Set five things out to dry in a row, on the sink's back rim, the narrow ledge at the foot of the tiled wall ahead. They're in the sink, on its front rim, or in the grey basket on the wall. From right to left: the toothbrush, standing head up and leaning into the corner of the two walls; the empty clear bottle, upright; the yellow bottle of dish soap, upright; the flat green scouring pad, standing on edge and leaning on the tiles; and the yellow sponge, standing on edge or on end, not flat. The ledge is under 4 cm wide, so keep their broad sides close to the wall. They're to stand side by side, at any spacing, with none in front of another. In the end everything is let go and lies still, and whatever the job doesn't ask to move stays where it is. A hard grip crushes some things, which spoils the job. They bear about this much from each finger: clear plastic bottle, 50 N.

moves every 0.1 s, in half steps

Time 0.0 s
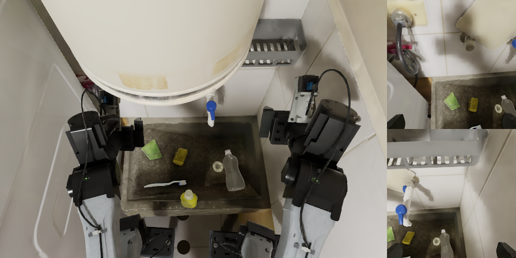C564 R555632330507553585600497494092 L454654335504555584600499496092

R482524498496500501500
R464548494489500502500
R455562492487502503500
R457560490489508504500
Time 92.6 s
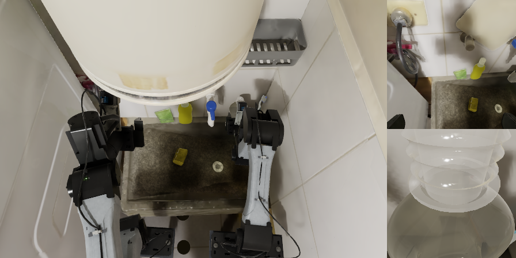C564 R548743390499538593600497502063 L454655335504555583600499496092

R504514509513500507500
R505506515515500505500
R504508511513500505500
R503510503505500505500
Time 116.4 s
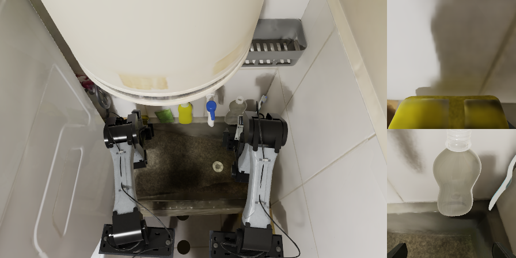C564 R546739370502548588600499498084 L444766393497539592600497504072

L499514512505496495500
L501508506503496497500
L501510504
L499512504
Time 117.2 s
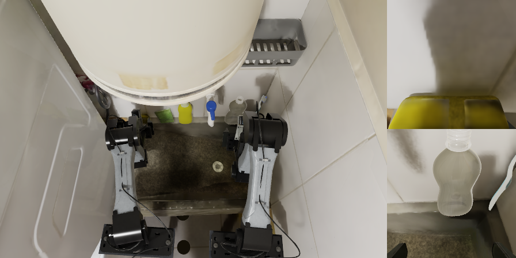C564 R546739370502548588600499498084 L444768397497535594600497505072

L500510498497496497500
L501510496497496497500
L500508498
L502506498
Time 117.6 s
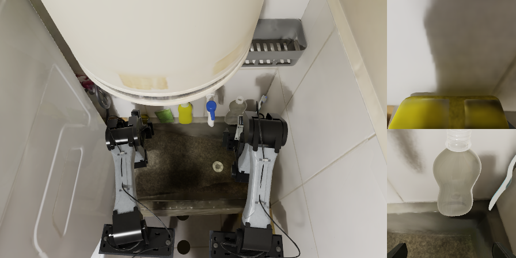C564 R546739370502548588600499498084 L443769396496536593600496506072

L504504499
hold
hold
hold
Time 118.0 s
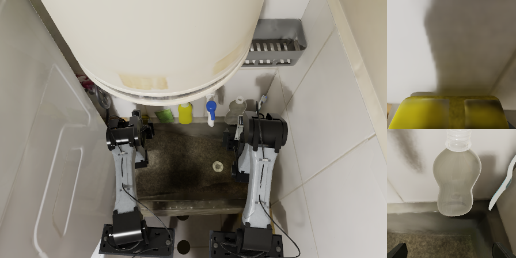C564 R546739370502548588600499498084 L444769396496536593600495506072

hold
L498498500500500500521
L498498498498500500521
L499498496498500500511
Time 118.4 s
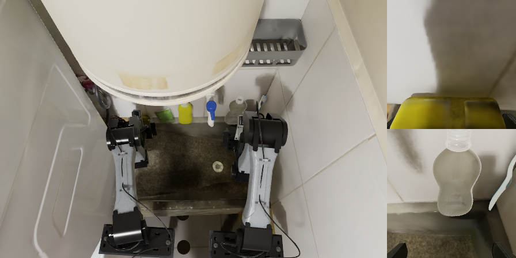C564 R546739370502548588600499498084 L444769396496536593600495506092

L498496491
L494488474494496501500
L492482455488494499500
L490458442488494499500
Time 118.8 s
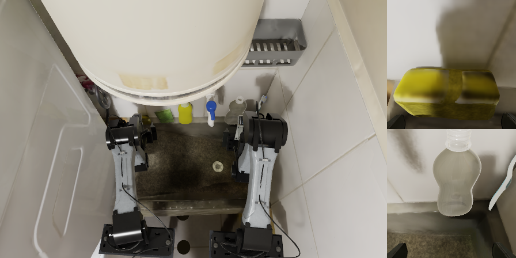C564 R546739370502548588600499498084 L445772389496543590600495507092

L490442446492494500500
L488432460498496502500
L485414458501498504500
L482402443501500504500
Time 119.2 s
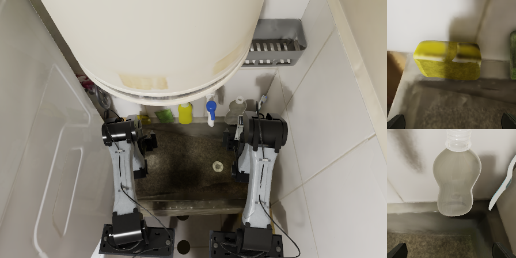C564 R546739370502548588600499498084 L446766377495550586599495509092

L482418463
L487442493505502505500
L494460509507504504500
L495464511507504504500
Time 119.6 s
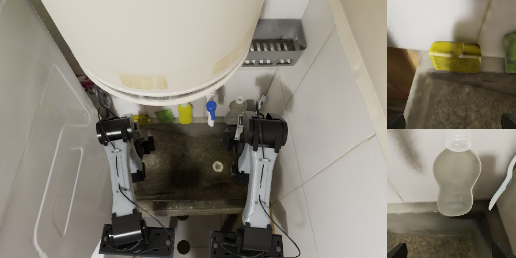C564 R546739370502548588600499498084 L444762372493551586599496510092

L495464513507504504500
L495464513508504502500
L495468513508502502500
L496480507
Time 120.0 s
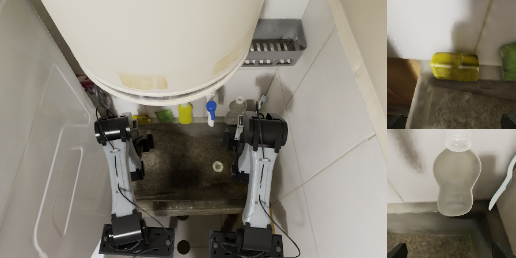C564 R546739370502548588600499498084 L444758374494549587600496509092

L500494502
hold
hold
hold
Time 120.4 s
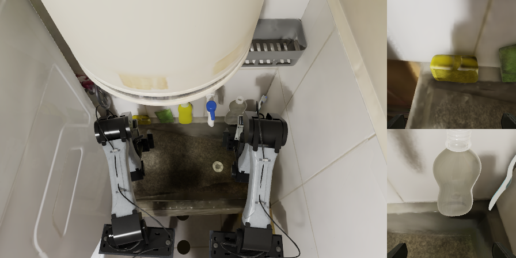C564 R546739370502548588600499498084 L444757374494548587600497509092

hold
hold
hold
hold
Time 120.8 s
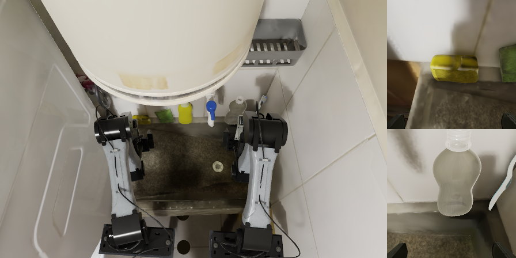C564 R546739370502548588600499498084 L444757374494548587600497509092

hold
hold
hold
hold
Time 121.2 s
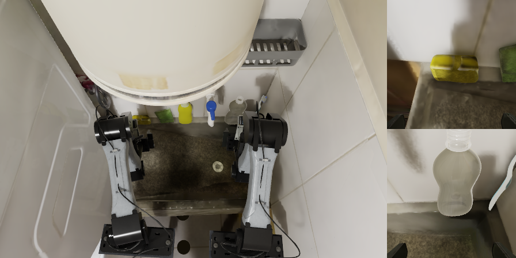C564 R546739370502548588600499498084 L444757374494548587600497509092

done
